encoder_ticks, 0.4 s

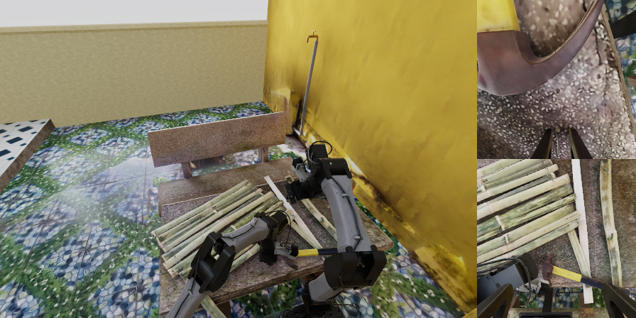R joints -14 76 100 -85 -6 -11, 271 -305 309, 47 -1 -88, -2 -100 0, 92. L joints -61 141 122 -65 9 52, 217 -191 19, -8 -15 -98, -91 41 1, 19. Camera -226 77 901, 78 -23 -59, -29 -96 0
1891,2914,3181,1077,1984,1918,92,1351,3647,3435,1308,2150,2638,19

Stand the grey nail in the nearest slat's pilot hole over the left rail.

1891,2914,3181,1077,1984,1918,92,1351,3647,3433,1312,2150,2638,0
